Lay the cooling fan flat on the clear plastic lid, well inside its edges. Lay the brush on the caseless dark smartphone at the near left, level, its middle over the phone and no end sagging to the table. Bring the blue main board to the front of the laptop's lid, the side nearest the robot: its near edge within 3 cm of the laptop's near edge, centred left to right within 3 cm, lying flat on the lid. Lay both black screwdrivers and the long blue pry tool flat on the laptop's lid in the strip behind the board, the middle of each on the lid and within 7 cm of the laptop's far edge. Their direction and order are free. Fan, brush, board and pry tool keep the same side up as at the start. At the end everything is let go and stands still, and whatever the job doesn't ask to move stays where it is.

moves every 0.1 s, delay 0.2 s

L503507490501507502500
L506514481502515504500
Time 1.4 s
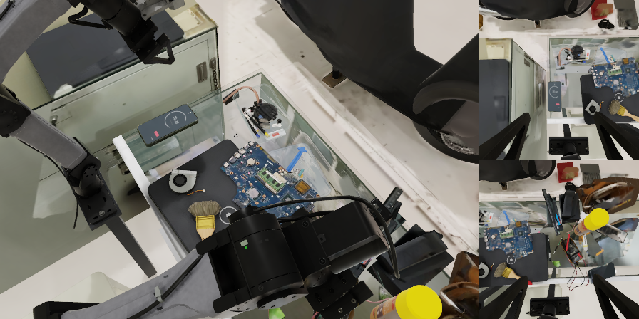C559 R535641288544586526553498415092 L460643403542587527555500416092

L509519472503521506469
L510516469505525505469
L509513469507525503484
L508513470508525503500
L509514471507525503500
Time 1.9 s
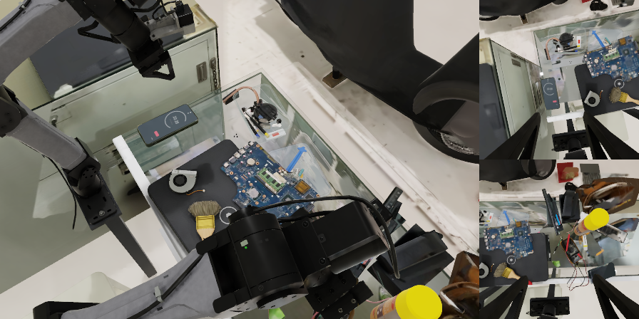C559 R535641288544586526553498415092 L463651395539590518537503407062

L510514471507526503500
L510515472507525504500
L509515471507526504500
L508515472506525503500
L508516472506525503500
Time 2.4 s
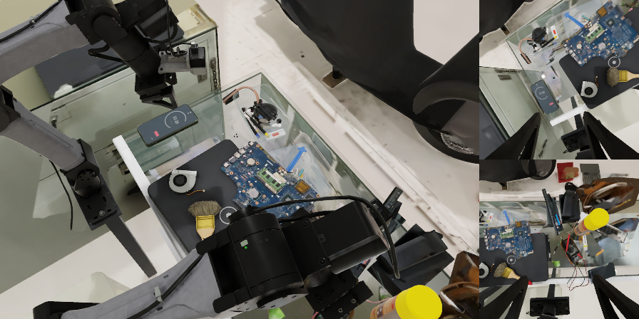C559 R535641288544586526553498415092 L467659382536593510504509400062

L508517472505525504500
L510516471505525504500
L510518472505525505500
L510522472505525506500
L510524472505525507500
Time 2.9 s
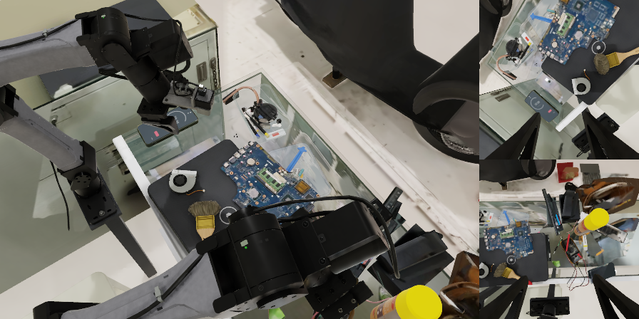C559 R535641288544586526553498415092 L470665370532595504471513405062

L510524472504525506500
L510523472504525506500
L509523472504525506500
L509523471504526507500
L508524471504526507500
